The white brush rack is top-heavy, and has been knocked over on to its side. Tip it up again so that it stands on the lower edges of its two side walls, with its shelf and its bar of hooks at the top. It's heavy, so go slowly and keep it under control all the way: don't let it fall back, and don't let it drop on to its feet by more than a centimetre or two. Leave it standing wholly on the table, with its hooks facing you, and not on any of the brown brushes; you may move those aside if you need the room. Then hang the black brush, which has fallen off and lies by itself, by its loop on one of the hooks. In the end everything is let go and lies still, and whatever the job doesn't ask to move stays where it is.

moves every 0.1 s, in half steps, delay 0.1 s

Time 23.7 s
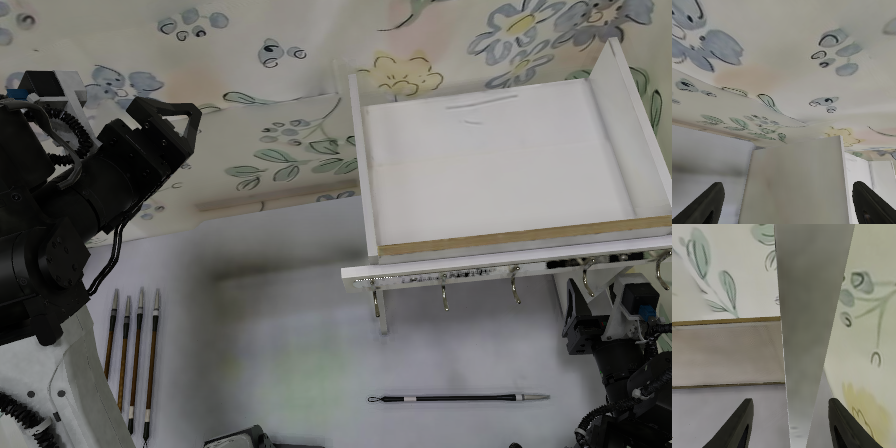C565 R564683306493525596600505506054 L442611333526551582576436515088

R509554429452514477500
R495548429446504473500
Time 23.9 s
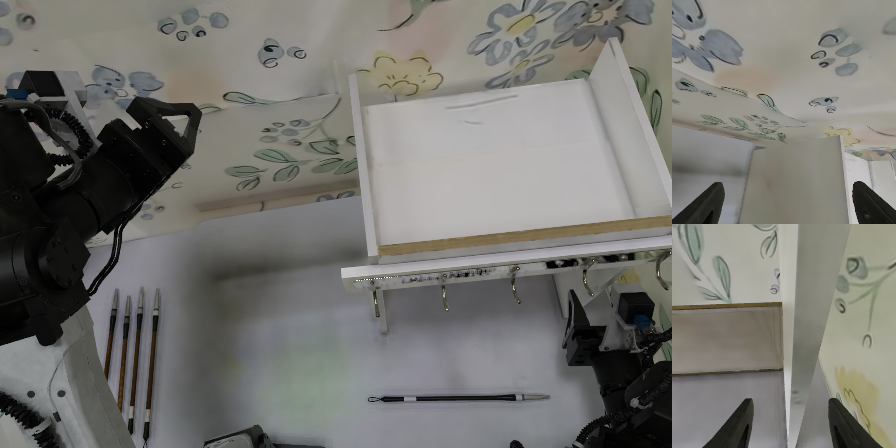C565 R565685302498532595600500502054 L442611333526551582576436515088

R477542431445492470500
R458538442443476470500
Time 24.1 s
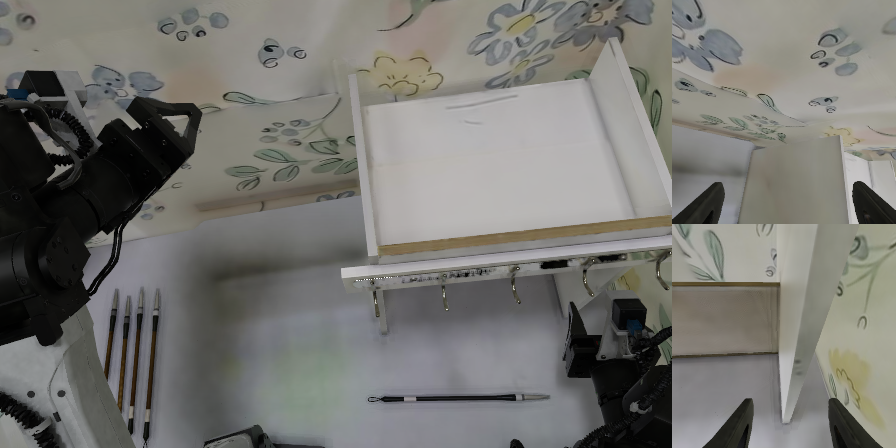C565 R563687299499539592600496503054 L442611333526551582576436515088

R451536449443466468500
R444538456443460468500
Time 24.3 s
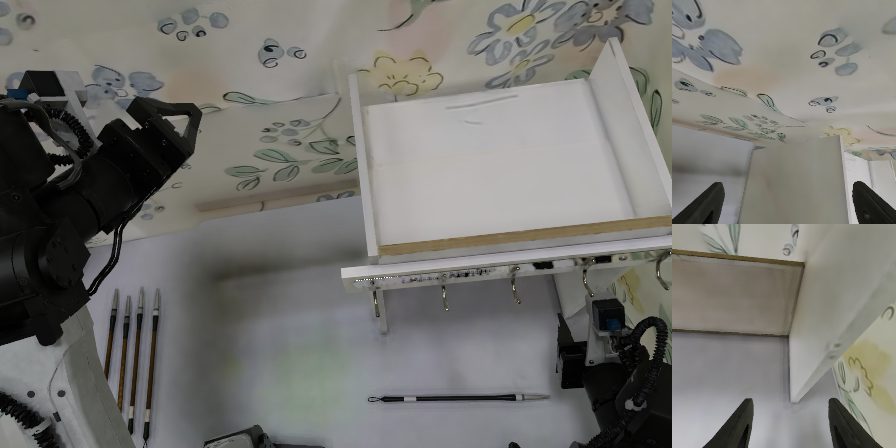C565 R558689296494549587599491512054 L442611333527551582576436515088

R441540462443456468500
R441536462449452467495
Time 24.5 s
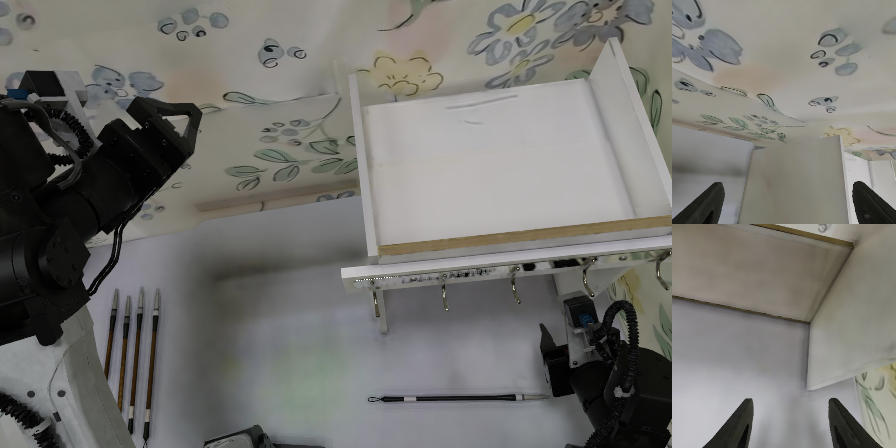C565 R551692294486561578596488527054 L442611333527551582576436515088

R443530462453452467495
R442524460459450466492
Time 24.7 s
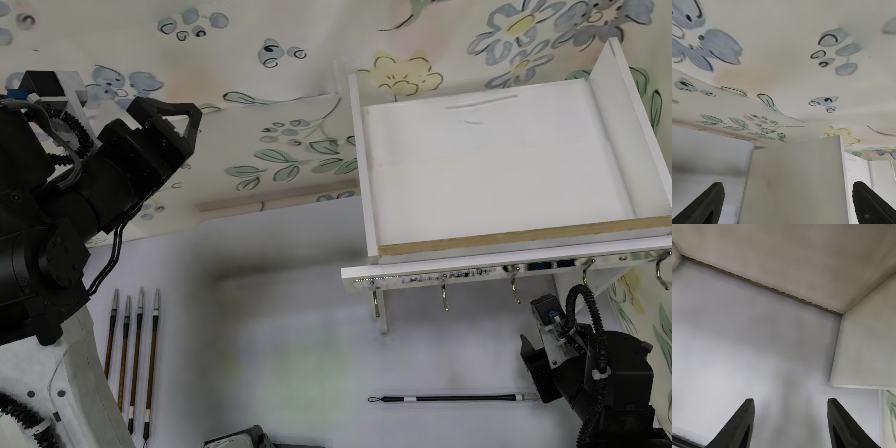C565 R544695291479572566590487542051 L442611333527551582576436515088

R438522460463446466495
R438520458467446465494
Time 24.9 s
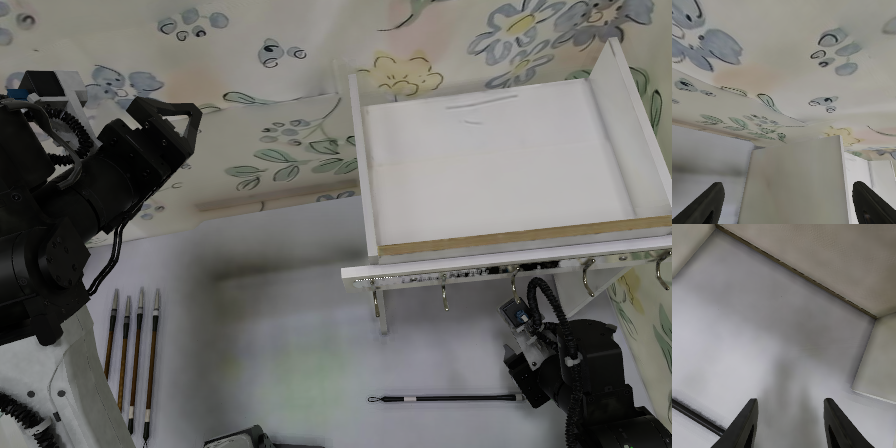C565 R537698288474579555581487557046 L442611333527551582576436515088

R438520458470444463500
R436520459472444461500
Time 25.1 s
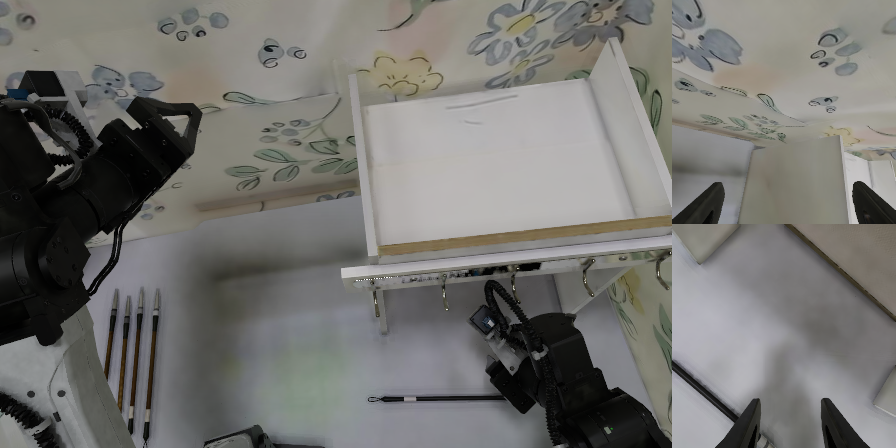C565 R530700284471586543569488571042 L442611333527551582576436515088

R437522462474444459500
R435524461476442455500
